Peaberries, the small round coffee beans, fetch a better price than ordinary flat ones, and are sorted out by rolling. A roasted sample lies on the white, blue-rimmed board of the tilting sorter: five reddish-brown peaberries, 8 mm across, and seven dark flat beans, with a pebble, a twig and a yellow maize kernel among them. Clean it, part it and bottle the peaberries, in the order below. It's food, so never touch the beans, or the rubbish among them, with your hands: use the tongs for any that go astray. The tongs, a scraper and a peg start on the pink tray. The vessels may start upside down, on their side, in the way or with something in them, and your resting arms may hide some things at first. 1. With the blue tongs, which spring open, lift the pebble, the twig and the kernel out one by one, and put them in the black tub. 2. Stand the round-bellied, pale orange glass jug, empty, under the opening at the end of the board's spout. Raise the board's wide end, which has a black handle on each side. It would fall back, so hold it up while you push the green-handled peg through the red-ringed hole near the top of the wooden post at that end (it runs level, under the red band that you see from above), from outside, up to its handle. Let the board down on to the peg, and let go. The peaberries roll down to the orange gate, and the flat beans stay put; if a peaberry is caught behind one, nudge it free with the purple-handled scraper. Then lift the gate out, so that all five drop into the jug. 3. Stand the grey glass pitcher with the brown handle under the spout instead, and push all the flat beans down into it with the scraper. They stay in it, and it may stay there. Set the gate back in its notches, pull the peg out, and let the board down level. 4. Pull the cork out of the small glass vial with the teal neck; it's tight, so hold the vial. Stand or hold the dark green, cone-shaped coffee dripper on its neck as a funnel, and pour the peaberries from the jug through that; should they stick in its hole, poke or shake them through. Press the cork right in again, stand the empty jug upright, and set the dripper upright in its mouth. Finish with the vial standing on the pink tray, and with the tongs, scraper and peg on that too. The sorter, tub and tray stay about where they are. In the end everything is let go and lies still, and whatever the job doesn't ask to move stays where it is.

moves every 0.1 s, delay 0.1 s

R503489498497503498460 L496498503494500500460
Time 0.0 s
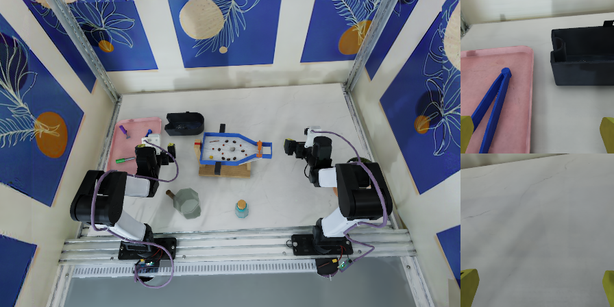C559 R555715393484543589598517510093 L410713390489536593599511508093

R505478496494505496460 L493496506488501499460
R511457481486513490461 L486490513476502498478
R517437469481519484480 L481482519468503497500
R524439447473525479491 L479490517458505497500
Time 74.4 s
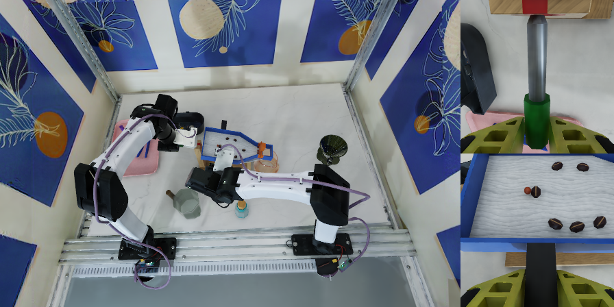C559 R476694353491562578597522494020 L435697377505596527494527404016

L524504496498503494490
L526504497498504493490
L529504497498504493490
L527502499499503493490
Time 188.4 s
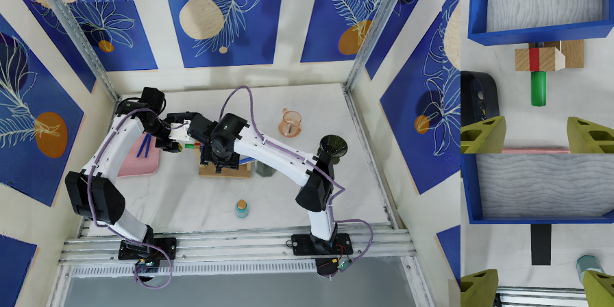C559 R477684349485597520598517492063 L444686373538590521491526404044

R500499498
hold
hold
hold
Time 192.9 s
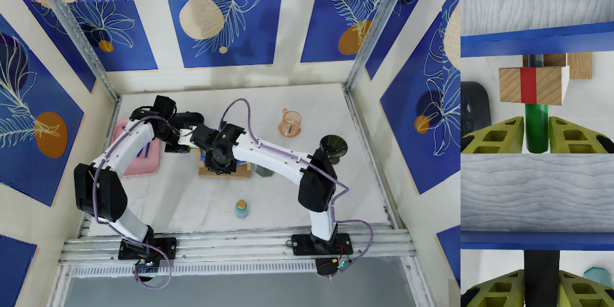C559 R475696350482597519598520493020 L448697375538590521491526404017

R501497499
R501498500
R501498500
R501498500 L497501500500500497490
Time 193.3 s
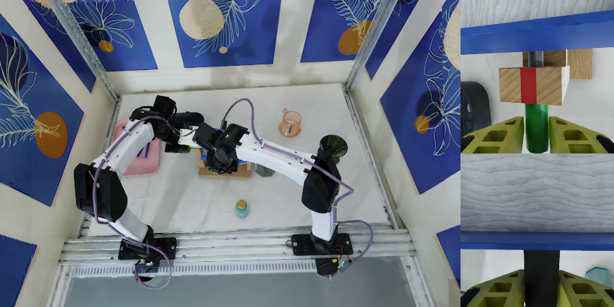C559 R475695350479596519597522493020 L448697375538590521491526404017

R501498500 L494502500499500493490
R501498500 L488502500499500493490
R501498500 L484502500499501494490
R501498500 L478500500
R501498500 L476500500
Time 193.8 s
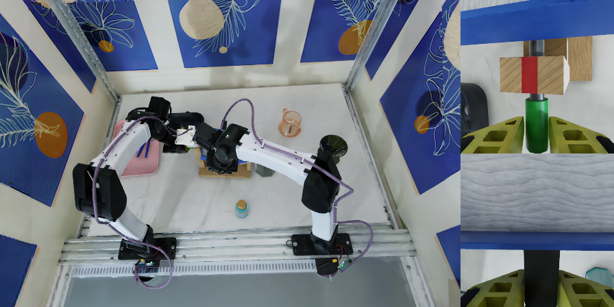C559 R475695350479596519597522493020 L446698375544588520492526404016

R501498500 L474500499
R501498500 L474500499
R501498500 L472499499
R501498500 L471499499
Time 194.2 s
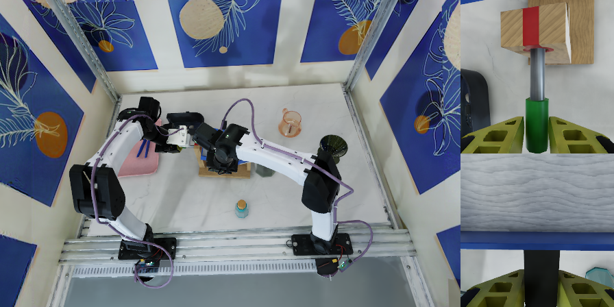C559 R475695350479596519597522493020 L439698376544588521493526404016

R501501500500500498490 L466497499499499499490
R500503500500500496490 L464494498
R499505500499500493490 L459485500496487496490
R498507500499500491490 L455477502495475494490
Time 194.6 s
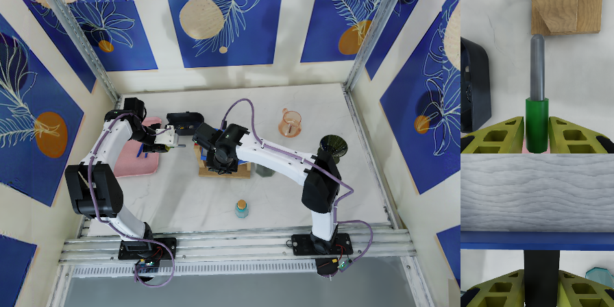C559 R475695350479596519597522493020 L426699378541588523497526404016

R497509501499500489490 L452481504494464493490
R497511500500500488490 L449489505492457491490
R498512500500500487490 L447498505492453491490
R498512500500500487490 L444504508492451492490
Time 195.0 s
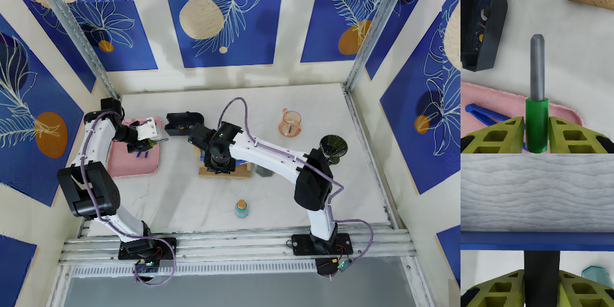C559 R475697350486598517599515493020 L409697380535588531532520407016

R498511501500500488490 L442513510493450493490
R498511501500500488490 L440521511493449494490
R499508501501500491490 L439529512492449494490
R499506500501500493490 L437532514493448495490
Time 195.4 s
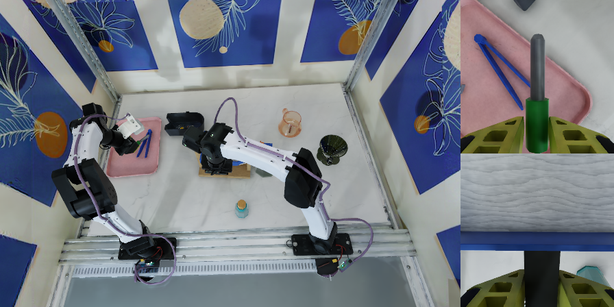C559 R474700350495599516600506493020 L391702381523590537573509432016

R499504500501500495490 L437539515494449496490
R499504501501500495490 L437546514495450497490
R499504500501500495490 L452547512498462498490
R499504500502500496490 L466545510500473500490
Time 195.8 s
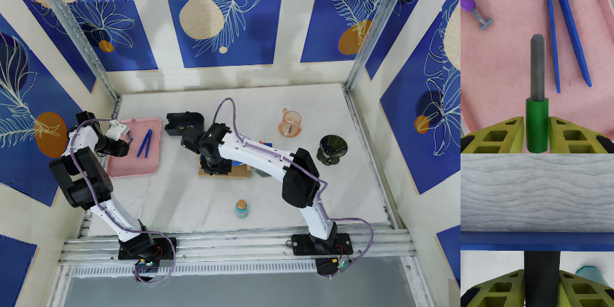C559 R474700350497599516600504493020 L374717384510593535596500474016

R500503501502500496490 L480532509503485501490
R500502502 L485521510504491502490
R501502502 L488513510505495503490
R501501502 L489510509504496503490
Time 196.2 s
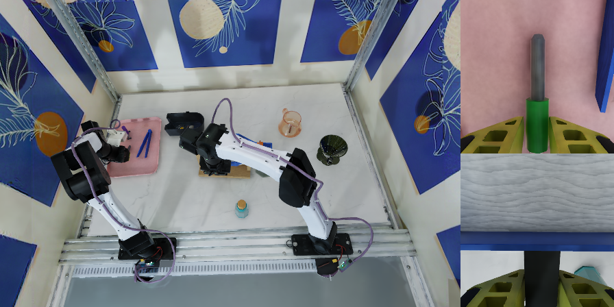C559 R474701350500599516600502493020 L370729384506594534599498489016

R501500502 L491506506503497502490
R501500502 L492503505503497502490
R501500502 L493502503502498501490
R501500502 L494501502
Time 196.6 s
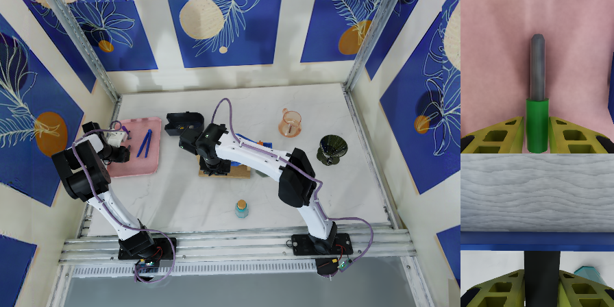C559 R474701350500599516600501493020 L369731386504593536599500490016

R501500502 L495501501
R501500502 L495501501
L495501501
L496501500
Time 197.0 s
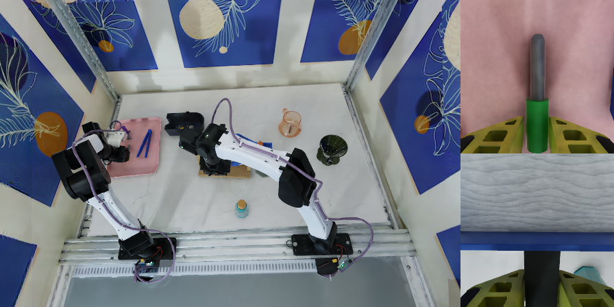C559 R474701350500599516600501493020 L369731386504593537600500490016

L497501500
L498501499
hold
hold
